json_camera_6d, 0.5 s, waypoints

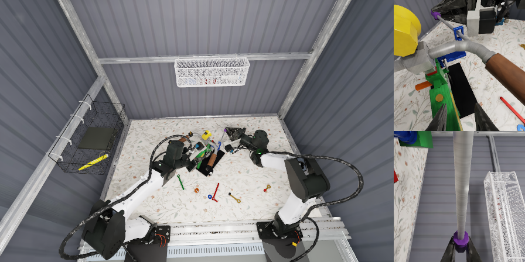R 165 -7 889, -75 -50 42, -1 -63 -77, 14. L 16 123 806, 70 -9 71, 53 73 -43, 34. Camera 898, -1 -64 -77
{"right": {"position": [0.165, -0.007, 0.889], "rotation": [-0.658, 0.587, -0.472, -0.011, -0.634, -0.774], "gripper": 0.014}, "left": {"position": [0.016, 0.123, 0.806], "rotation": [0.480, -0.677, -0.558, 0.528, 0.731, -0.432], "gripper": 0.034}}

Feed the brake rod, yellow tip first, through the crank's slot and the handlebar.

{"right": {"position": [0.162, -0.007, 0.883], "rotation": [-0.675, 0.585, -0.449, -0.018, -0.622, -0.783], "gripper": 0.011}, "left": {"position": [0.016, 0.123, 0.806], "rotation": [0.480, -0.677, -0.558, 0.528, 0.731, -0.431], "gripper": 0.034}}
